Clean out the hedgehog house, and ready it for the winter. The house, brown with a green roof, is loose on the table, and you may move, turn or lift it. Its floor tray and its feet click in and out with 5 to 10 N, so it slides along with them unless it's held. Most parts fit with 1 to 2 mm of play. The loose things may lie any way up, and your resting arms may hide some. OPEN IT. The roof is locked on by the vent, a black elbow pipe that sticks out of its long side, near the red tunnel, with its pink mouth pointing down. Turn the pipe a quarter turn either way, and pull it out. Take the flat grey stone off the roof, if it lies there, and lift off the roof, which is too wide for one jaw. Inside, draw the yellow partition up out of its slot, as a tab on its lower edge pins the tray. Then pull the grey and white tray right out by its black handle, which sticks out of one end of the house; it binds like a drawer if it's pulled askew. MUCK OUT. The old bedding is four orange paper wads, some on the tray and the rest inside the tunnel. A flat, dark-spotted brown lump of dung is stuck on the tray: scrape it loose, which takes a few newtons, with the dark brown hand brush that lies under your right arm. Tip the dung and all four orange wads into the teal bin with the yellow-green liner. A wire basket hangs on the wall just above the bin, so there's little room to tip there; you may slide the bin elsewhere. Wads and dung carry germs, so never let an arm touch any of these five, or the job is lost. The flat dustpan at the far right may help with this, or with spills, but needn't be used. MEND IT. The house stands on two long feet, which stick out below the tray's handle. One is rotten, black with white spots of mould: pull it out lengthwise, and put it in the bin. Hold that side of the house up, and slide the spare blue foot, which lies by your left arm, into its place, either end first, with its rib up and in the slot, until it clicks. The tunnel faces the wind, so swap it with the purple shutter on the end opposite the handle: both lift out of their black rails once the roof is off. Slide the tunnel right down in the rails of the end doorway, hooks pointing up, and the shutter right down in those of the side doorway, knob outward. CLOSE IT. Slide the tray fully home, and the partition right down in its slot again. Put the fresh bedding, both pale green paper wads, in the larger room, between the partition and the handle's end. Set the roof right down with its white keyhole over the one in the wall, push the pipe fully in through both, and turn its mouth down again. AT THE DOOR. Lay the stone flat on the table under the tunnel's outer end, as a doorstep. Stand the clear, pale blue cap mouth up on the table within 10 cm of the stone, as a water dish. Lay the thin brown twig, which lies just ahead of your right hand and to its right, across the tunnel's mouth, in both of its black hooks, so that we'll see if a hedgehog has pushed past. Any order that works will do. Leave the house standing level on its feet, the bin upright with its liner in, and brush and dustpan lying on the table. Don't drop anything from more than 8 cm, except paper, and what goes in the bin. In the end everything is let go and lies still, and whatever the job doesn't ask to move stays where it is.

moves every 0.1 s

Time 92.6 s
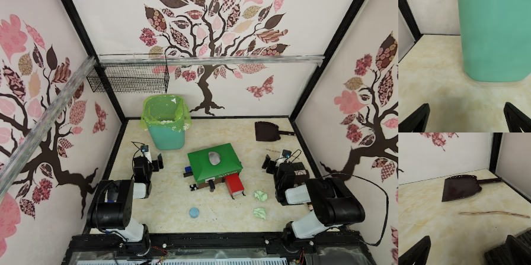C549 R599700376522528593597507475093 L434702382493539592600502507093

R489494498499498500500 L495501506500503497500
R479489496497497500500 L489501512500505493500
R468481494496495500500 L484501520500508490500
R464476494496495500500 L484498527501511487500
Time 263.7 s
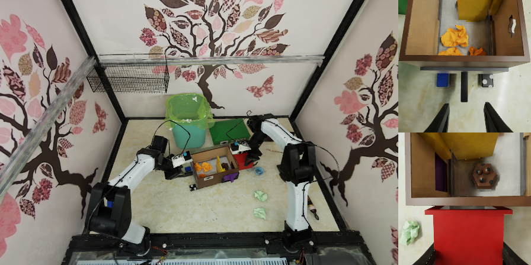C549 R554699370463589473475518595060 L479697355555582516527501404043

R498497503
R498497503
R498498503
R498498503
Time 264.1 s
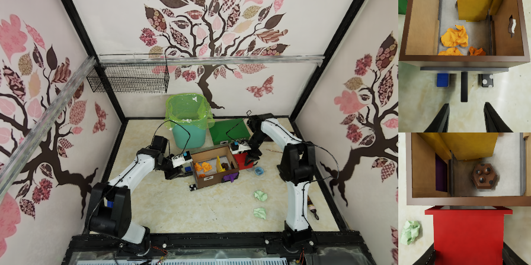C549 R554699370463589473475519595060 L479697355555582516527501404043

R498498503
R498499503
R498499502
R498499502
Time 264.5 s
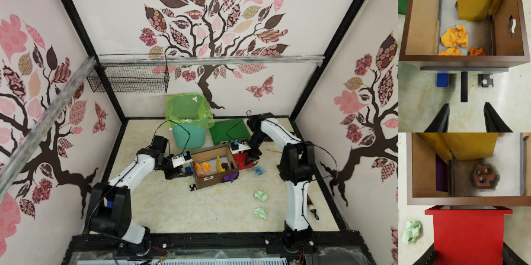C549 R554699370463589472475519595060 L479697355555582516527501404043

R499499502
R499499502
R499499502
R499499502
R499499502
R499499502
R499499502
R499499502
R499499502
R499499502
R499499502
R499499502
R499499502
hold
R499501504504500501490
R498502506507500501490
R498503506508500502490
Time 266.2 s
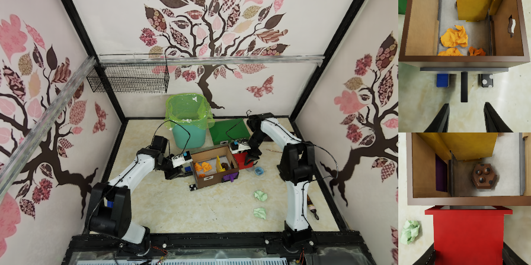C549 R554699371463589473474518595060 L479697355555582516527501404043

R498504505509500502490
R499504504510500502490
R499505503510500502490
R499505503510500502490
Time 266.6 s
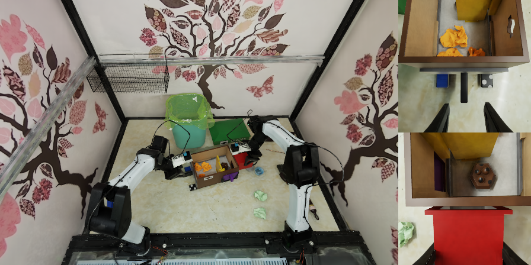C549 R554699371462590480474510596060 L479697355555582516527501404043

R500506502509500502490
R500506502509500502490
R501506501509500501490
R502506500508501501490
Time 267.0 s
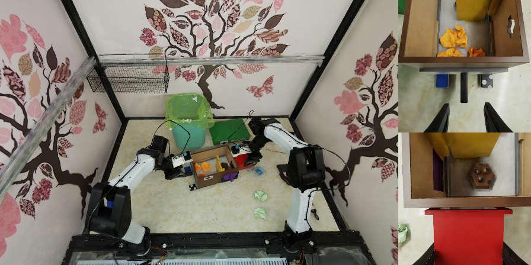C549 R554700370461591486473503596060 L479697355555582516527501404043

R502508499506501499490
R503510498503501497490
R503511497502501496490
R503514497501501496490
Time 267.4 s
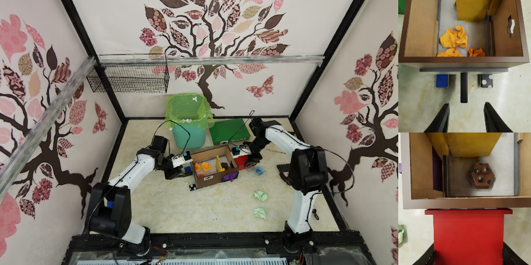C549 R554701370461591490473499596060 L479697355555582516527501404043

R503517497500501496490
R503515497500501497490
R504515496499501497490
R504517495498501497490
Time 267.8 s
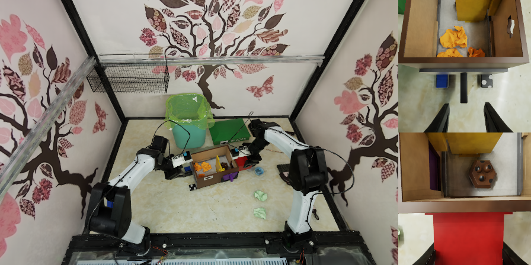C549 R554703370462592491473499596060 L479697355555582516527501404043

R504515495497501497490
R504514495497501497490
R504513495497501497490
R504513495497501497490
R504513495497501497490
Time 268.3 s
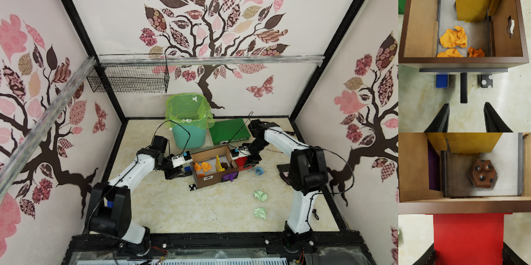C549 R554703370462592491473499596060 L479697355555582516527501404043

R504513494497501497490
R504512495497501497490
R504510495497500498490
R505507495497500498490
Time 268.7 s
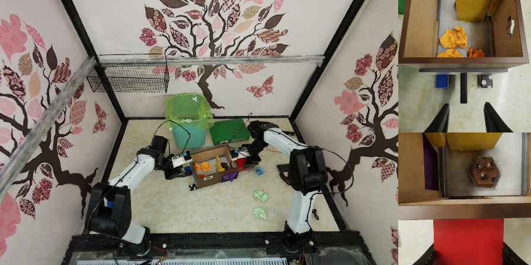C549 R553705370463592491473499596060 L479697355555582516527501404043

R505505495497500498490
R504503495497500498490
R504502496
R504502496
R504502496
R504501497
R504501497
R503501496
R503501496
R503501496
R503501496
R503501496
